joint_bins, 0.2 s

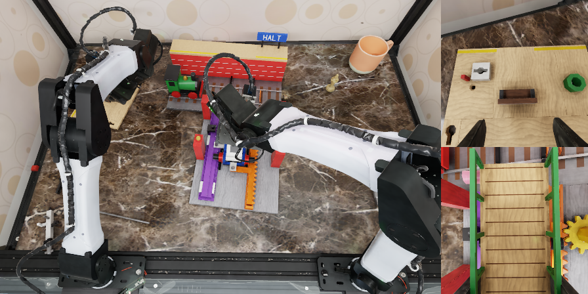R joints 47 107 77 -35 15 52, 333 -20 84, 44 10 -89, -12 -98 -17, 66. L joints -8 139 115 -57 -44 -78, 508 349 58, 19 68 -71, 96 -29 -2, 68. Camera -3 5 702, 43 3 -90, 1 -100 -3

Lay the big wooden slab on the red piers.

129 131 132 125 131 128 71 128 128 128 128 128 128 190
